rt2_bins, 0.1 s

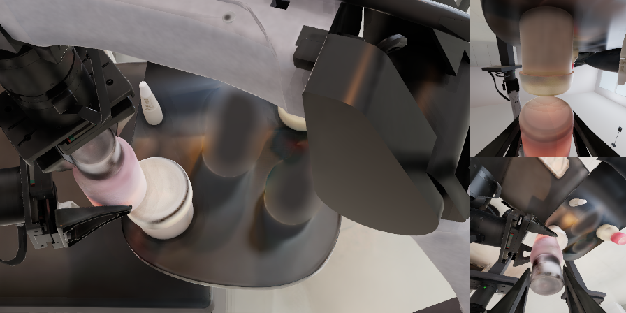R 281 78 817, 4 -2 -100, 32 -95 4, 45. L 275 75 730, -11 -98 -18, 99 -11 -1, 61. Camera -5 9 1328, 40 -9 -91, -32 -95 -5

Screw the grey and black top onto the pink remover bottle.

0 128 128 129 128 127 90 137 128 128 128 128 128 128 196
